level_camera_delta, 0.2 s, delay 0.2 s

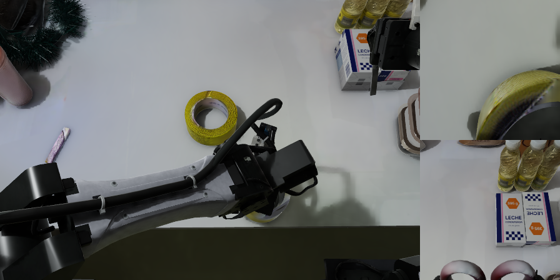R 275 431 365, 1 66 75, 100 -1 -1, 60. L 61 656 193, 10 95 30, 94 1 -35, 61. Camera 699, -2 91 41, 100 2 0

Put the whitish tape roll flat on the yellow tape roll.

R500500500500500500459 L500507501498500501501
